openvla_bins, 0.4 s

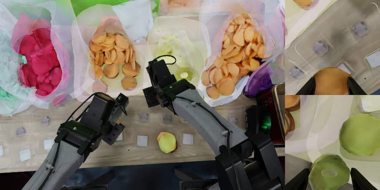R 60 -9 760, -10 -3 99, 95 -31 8, 71. L -102 98 689, 17 2 98, 82 55 -16, 53. Camera 761, -1 -27 -96

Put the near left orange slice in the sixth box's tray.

128 128 128 128 128 128 199 132 142 139 126 129 135 130
